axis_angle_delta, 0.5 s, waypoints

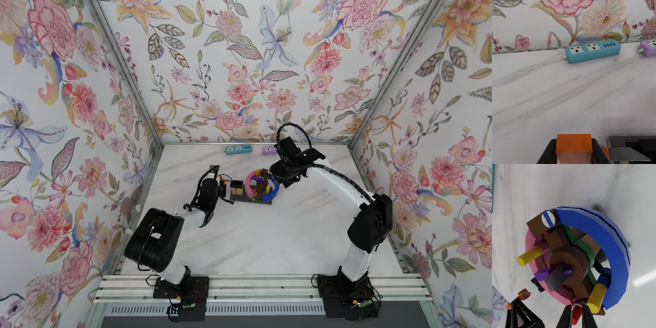R 370 -61 187, 34 27 -90, -71 -55 -43, 8. L 416 190 119, 93 -11 -36, -12 -99 -1, 24. Camera -128 70 892, 63 -1 -77, -1 -100 0

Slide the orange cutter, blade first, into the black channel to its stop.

right position: -0.1 0.0 0.0; rotation: 0.35 -0.88 0.31 0.4; gripper: 0.8
left position: -0.1 0.0 0.7; rotation: -0.66 -0.75 0.11 1.2; gripper: 0.0
